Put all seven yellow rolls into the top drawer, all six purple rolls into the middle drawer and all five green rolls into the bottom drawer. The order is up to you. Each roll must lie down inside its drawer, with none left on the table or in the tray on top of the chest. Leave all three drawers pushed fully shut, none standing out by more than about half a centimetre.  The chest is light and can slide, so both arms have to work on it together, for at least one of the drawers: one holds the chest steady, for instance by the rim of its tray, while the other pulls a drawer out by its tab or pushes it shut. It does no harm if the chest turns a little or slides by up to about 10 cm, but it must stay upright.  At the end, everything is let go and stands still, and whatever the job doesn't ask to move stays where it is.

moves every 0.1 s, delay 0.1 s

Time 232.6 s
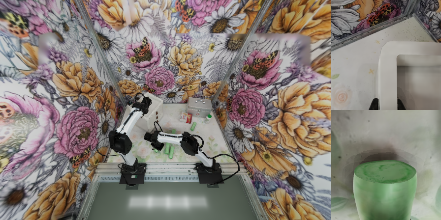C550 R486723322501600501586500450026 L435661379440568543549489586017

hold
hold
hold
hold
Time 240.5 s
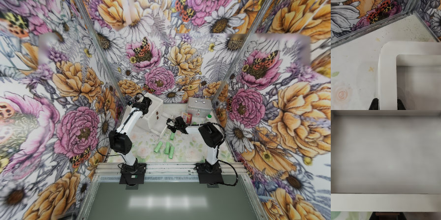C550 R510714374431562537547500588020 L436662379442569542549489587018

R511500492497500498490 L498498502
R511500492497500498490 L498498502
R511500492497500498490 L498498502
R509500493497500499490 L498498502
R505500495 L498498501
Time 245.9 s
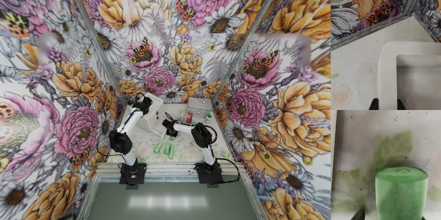C550 R520723357504598519596501471051 L436661379440568543549489586017

R506508498
R506508497498501499460
R507507497498501499460
R506504497498501500477
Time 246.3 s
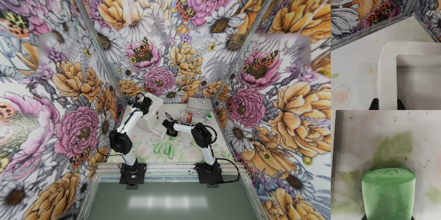C550 R520724357504598519596501471030 L436661379440568543549489586017

R506502496497501499484
R506500496497501499484
R505497497498501499484
R505486497
R505474497
R505454497499502502490
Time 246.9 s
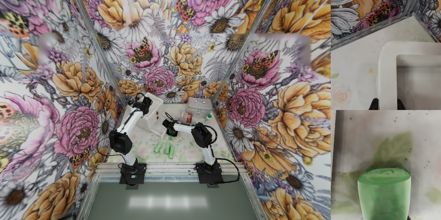C550 R521723357505598518596501471027 L436661379440568543549489586017

R501435498501503507490
R493413500504505514490
R487400501506508520490
R472411506505509522490
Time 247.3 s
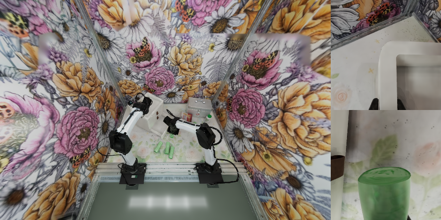C550 R521709357501598519595505469027 L436661379440568543549489586017

R462428509503510521490
R444458517501511522490
R431481522500511523490
R427506523499510521490
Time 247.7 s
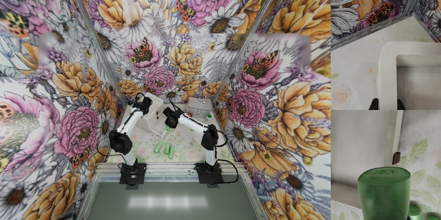C550 R509688364481595527588528461027 L436661379440568543549489586017

R425514523500509522490
R437510519501507520490
R448503517503506518490
R464492511503504515490
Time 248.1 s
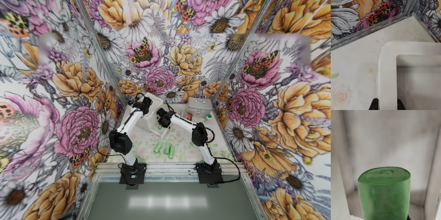C550 R492699370472592526580537452027 L436661379440568543549489586017

R474484506504502512490
R480481502503500509490
R483482500503499507490
R485483499502499506490
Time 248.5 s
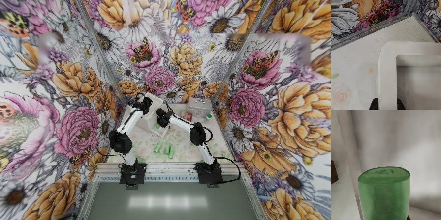C550 R488700373468590528576542450027 L436661379440568543549489586017

R485484499502499506490
R487486499502499505490
R492492499501500504490
R497496500
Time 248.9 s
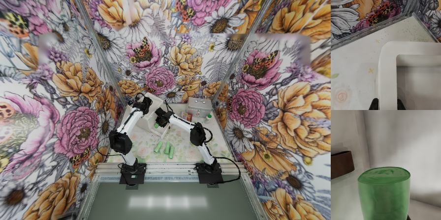C550 R485697373464588529574546452027 L436661379440568543549489586017

R500497501
R501498501
R502498500
R502498500
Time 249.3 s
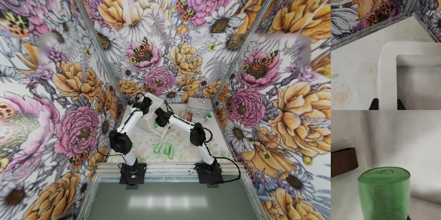C550 R484696373462588529573548451027 L436661379440568543549489586017

R502498500
R502498500
R502499500
R502499500
R502499500
R502498500
R501497501
R501497501
R501497501
R498510503
R496522505
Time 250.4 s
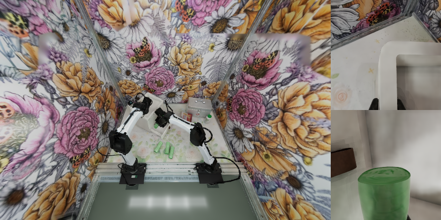C550 R484697372462588529573547451027 L436661379440568543549489586017

R493535507
R491543509
R490545509501499499490
R490550508
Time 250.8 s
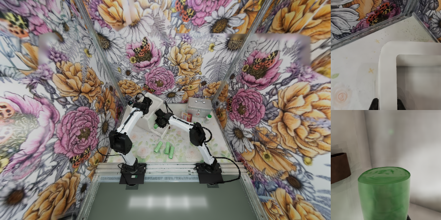C550 R483701374461587530572550452027 L436661379440568543549489586017

R493548506499500497490
R494543506
R496538505
R496536504
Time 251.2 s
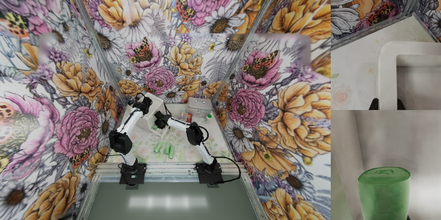C550 R481709375461587531572550452027 L436661379440568543549489586017

R498533502499500497490
R500531500498500497490
R501526499498500496516
R501522499498500496516
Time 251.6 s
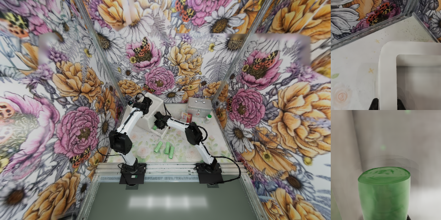C550 R480712376460586531572551453028 L436661379440568543549489586017

R501520499498500496513
R501519499498500496500
R505512498498500496500
R508504496498500496500
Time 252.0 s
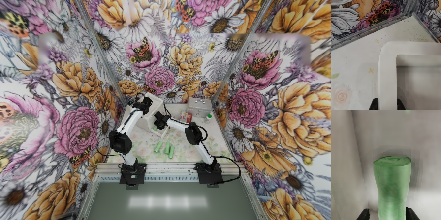C550 R480712376460586531572551453042 L436661379440568543549489586017

R512496493498500496500
R516487491498500497500
R519475489
R520466489
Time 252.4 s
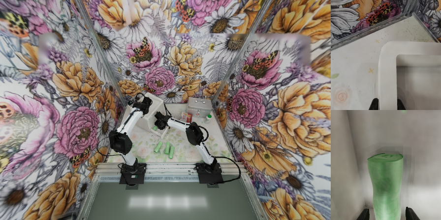C550 R482711375461587530573549452042 L436661379440568543549489586017

R525459487499499496520
R532457486498500494520
R551460486498500489511
R566462489498501485500
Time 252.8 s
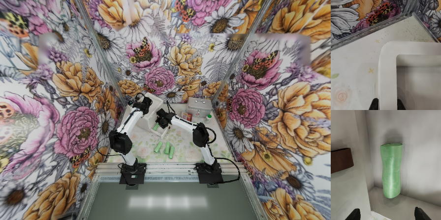C550 R488694371460586531572550453061 L436661379440568543549489586017

R585475495498501481500
R598491499497501477500
R605512501496501474500
R604522502496500473500
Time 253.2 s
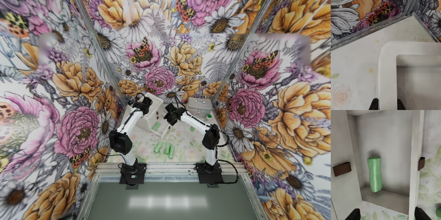C550 R512681371471590533576543450061 L436661379440568543549489586017

R600527501496499473500
R597526503497498474500
R595527505498497475500
R595529506498497476500
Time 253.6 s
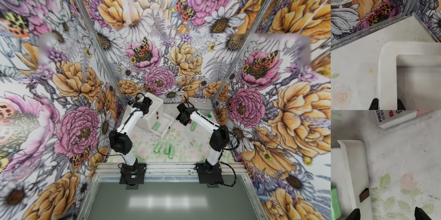C550 R543688373493595531581523446061 L436661379440568543549489586017

R585533508499497479500
R575536511500496481500
R552535512501495485500
R534532514501495488500
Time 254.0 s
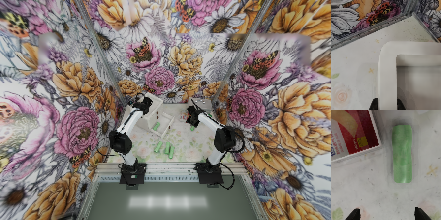C550 R570698373511595528583507444061 L436661379440568543549489586017

R517520512502496492500
R507514509501497494500
R505512505499498495500
R505512502497499496500
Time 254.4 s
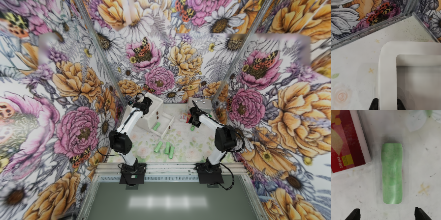C550 R575701376514594532585505447061 L436661379440568543549489586017

R505513499496499496500
R505513498496499496500
R504512498496499496500
R503508498497500497500
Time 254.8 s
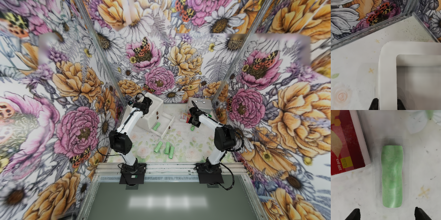C550 R575703377516594532585503448061 L436661379441568543550489586017

R502504499
hold
hold
hold
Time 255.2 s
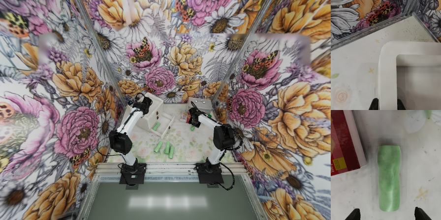C550 R576705377518594530585501448061 L436661379441568543550489586017

hold
R505514505499499501490
R510529512499498501490
R511542515500497501494
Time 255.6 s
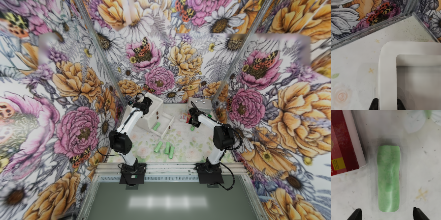C550 R577706377518594529586500448055 L436661379441568543550489586017

R509548515501497502500
R501538513503497503500
R497527514504498503500
R495517513505498504500
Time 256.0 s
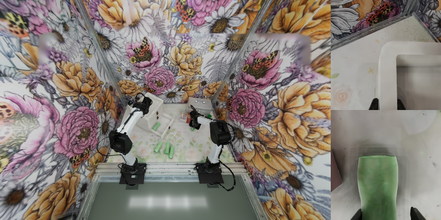C550 R581721379520595526586496449052 L436661379441568543550489586017

R496513511504499504500
R496509506503499503500
R497507503502499503500
R497508500
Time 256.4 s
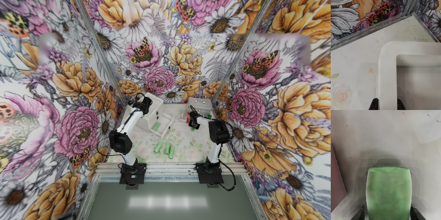C550 R581723382519593530586499450052 L436661379441568543550489586017

R497509499
R498508498499500503460
R498507497498500502460
R498505495498500502476
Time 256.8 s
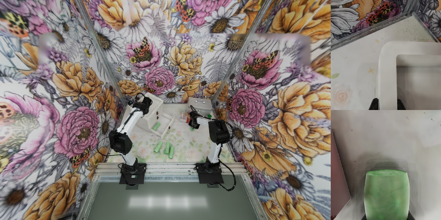C550 R581723383518593532587500450029 L436661379441568543550489586017

R499503495497500502487
R499501495497500502487
R499498495497500502487
R498488496
R498477496
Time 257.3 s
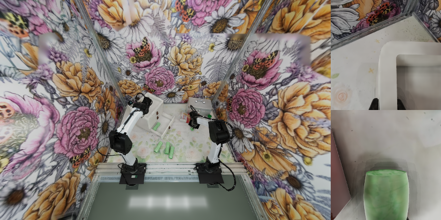C550 R581723382518593531587500450024 L436661379441568543550489586017

R498460498500500504490
R497444501503499506490
R491430505507499509490
R485425505508499511490
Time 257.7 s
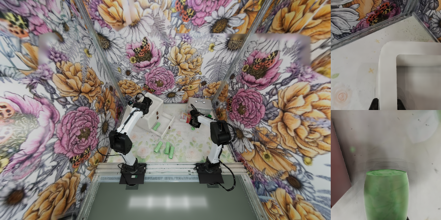C550 R581715381518594529587499450024 L436661379441568543550489586017

R465437505507499513490
R448450504506499514490
R428465506506499516490
R414474507507499518490
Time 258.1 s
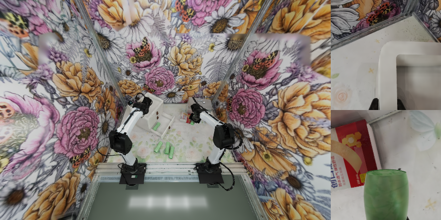C550 R573697385509592537587511452024 L436661379441568543550489586017

R410482512508501520490
R410489515508503521490
R410491518509503522490
R408488522511503523490
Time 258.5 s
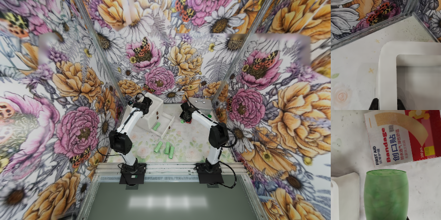C550 R546693387495590543586526455024 L436661379441568543550489586017

R406487524511503523490
R405488525512503523490
R412493523510502521490
R420498521509502519490
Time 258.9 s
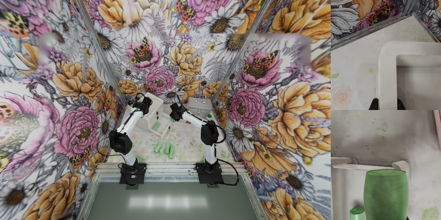C550 R519694392482585550580542458024 L436661379441568543550489586017

R440501519508502516490
R455503517507502514490
R472498512506502511490
R480490511506501509490
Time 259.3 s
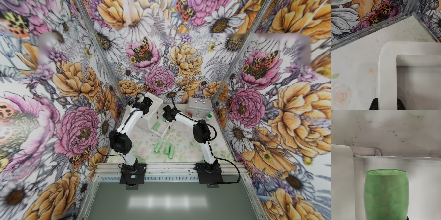C550 R504699395475581553576551459024 L436661379441568543550489586017

R484485508505500508490
R486485506505500507490
R487486505504500506490
R487487504504500506490
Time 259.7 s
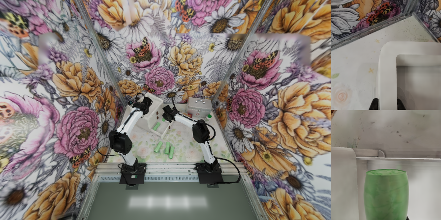C550 R502700397473579555573554458024 L436661379441568543550489586017

R488488503503499505490
R491491502502499504490
R495494501
R498498500
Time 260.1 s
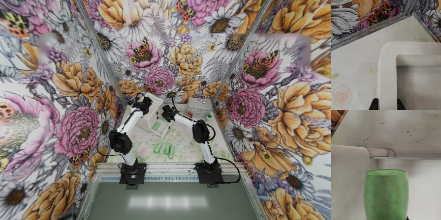C550 R500697398470576557571558460024 L436661379441568543550489586017

hold
hold
hold
hold
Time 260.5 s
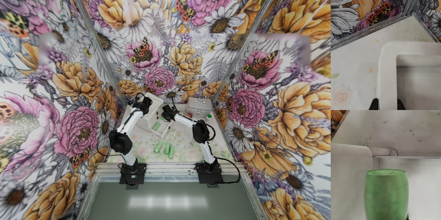C550 R499697398469576557570559460024 L436661379441568543550489586017

hold
R498515504
R495530509
R492543511
R491551511
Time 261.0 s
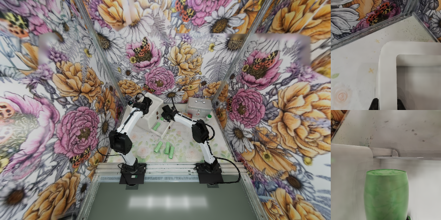C550 R498700399468576557570559461023 L436661379441568543550489586017

R493544508
R493533507
R493523505
R494521504
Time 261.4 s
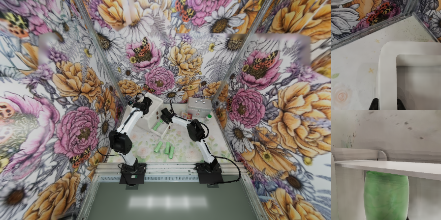C550 R496712401469577556571558460023 L436661379441568543550489586017

R496517502
R498514500
R499508499500500499520
R499504499500500499520
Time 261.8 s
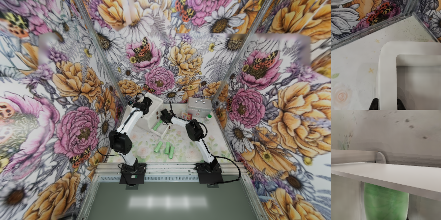C550 R495716403469576557570559460025 L436661379441568543550489586017

R500504498500500499515
R500502498
R504496496
R507489494
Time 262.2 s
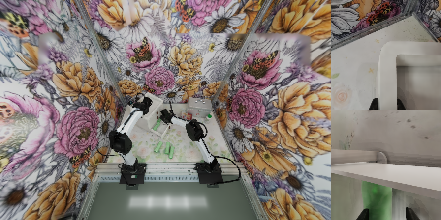C550 R495716403468576557570559460042 L436661379441568543550489586017

R512481492
R516473489
R521463487
R524457487
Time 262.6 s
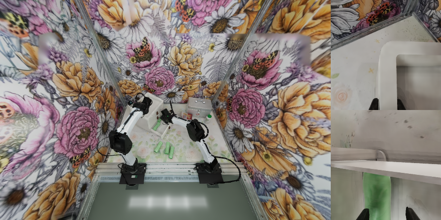C550 R496712401468576557570559460042 L436661379441568543550489586017

R524457483502495496520
R524460480503490492520
R518464469509477484511
R511466459514466477500
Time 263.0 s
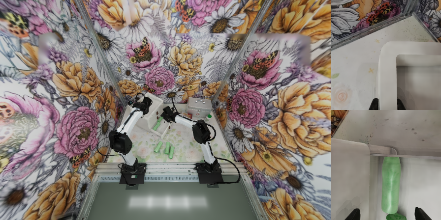C550 R499698397466573559573560467062 L436661379441568543550489586017

R504471451518457471500
R496473447521452468500
R492480445521449465500
R494487446521449463500
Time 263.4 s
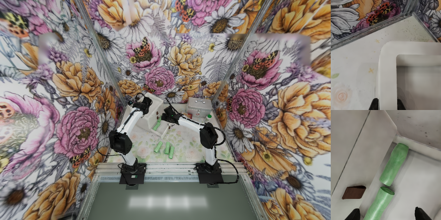C550 R499687384460572557590543509062 L436661379441568543550489586017

R497493449520450462500
R500498450519450460500
R502502451518450460500
R504504452517450459500
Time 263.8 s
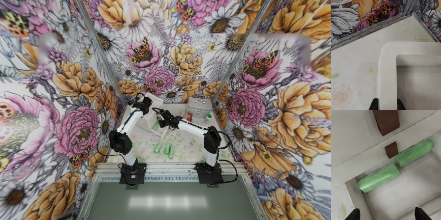C550 R493684368456575549580509559062 L436661379441568543550489586017

R504505453515449460500
R503503454514448462500
R502505455511446463500
R503513455508446463500
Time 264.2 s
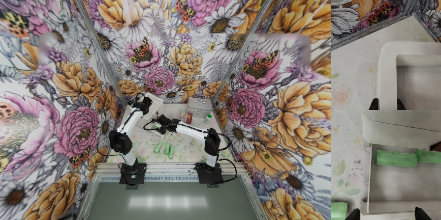C550 R490685355460582540545479587062 L436661379441568543550489586017

R504523456504445462500
R506533454501444461500
R507540453496443462500
R509540451493443463500
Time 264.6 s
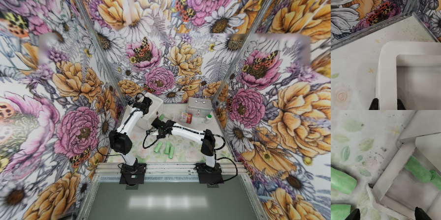C550 R486687341470591528479465592062 L436661379441568543550489586017

R509541452489444467500
R511542453486446469500
R515539461485455473500
R517534469485463478500
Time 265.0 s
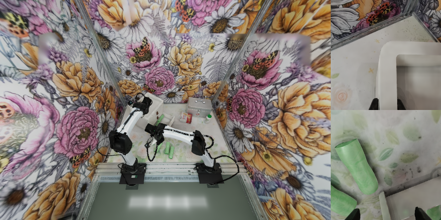C550 R482698330486598511429482568062 L436661379441568543550489586017

R519522478488476484500
R518512484491486488500
R516506487494492491500
R515505489495495493500
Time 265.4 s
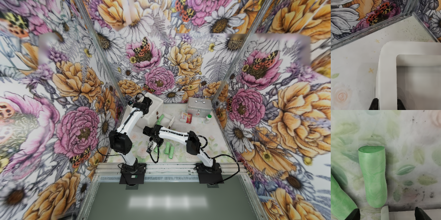C550 R483704326495600502414495551062 L436661379441568543550489586017

R515507489495497493500
R515507489495498493500
R514507490495498493500
R511506492496499494500
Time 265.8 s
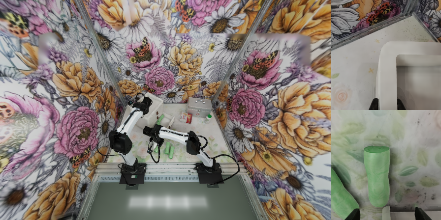C550 R484704325497600500413497549062 L436661379441568543550489586017

R507505495498500496500
R504505498
R502504500
R500502501
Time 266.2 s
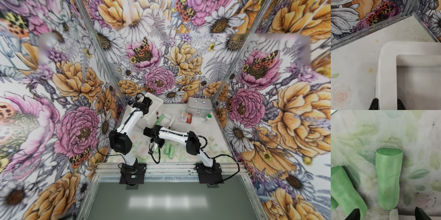C550 R487705323501600497412502548062 L436661379441568543550489586017

R499501502
hold
R499500502
R499499502
R499499502
R499499501
R499499501
R499499502
R499499501
R498515503
R497532505
R498544506
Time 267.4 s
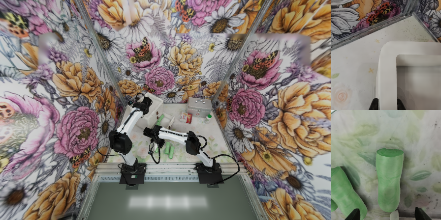C550 R487707323502600497412503548062 L436661379441568543550489586017

R496548506
R494538507501500503500
R492528506501500504500
R492518506501500505500
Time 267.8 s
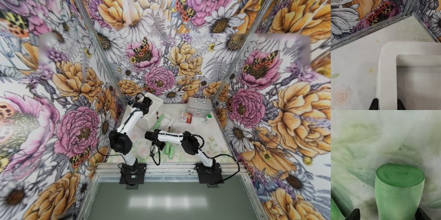C550 R488721323505600496412506548062 L436661379441568543550489586017

R493513505501499504500
R496509503
R497508503
R498507503500500501460
